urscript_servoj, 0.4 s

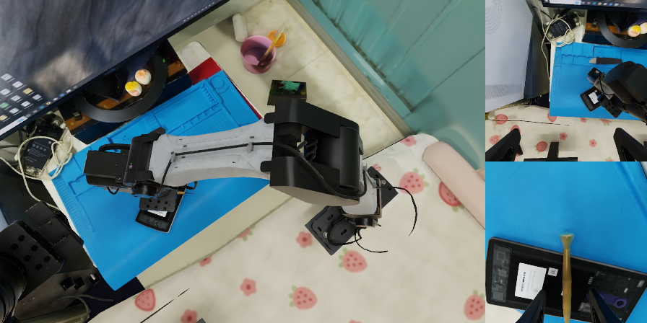R joints 45 118 85 -49 0 -1, 297 44 190, 10 10 -99, 72 -69 0, 45. L joints -17 76 98 -84 -7 -14, 271 190 468, 49 -1 -87, -2 -100 1, 95. Camera 97 -11 868, 20 -17 -97, -65 -76 0
servoj([0.7846, 2.0559, 1.4901, -0.8604, 0.0046, -0.0258]) # right
rq_move(133) # right
servoj([-0.2934, 1.3273, 1.7107, -1.4616, -0.1252, -0.2527]) # left
rq_move(0) # left

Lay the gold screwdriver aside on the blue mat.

servoj([0.7846, 2.0601, 1.4780, -0.8425, 0.0045, -0.0260]) # right
rq_move(135) # right
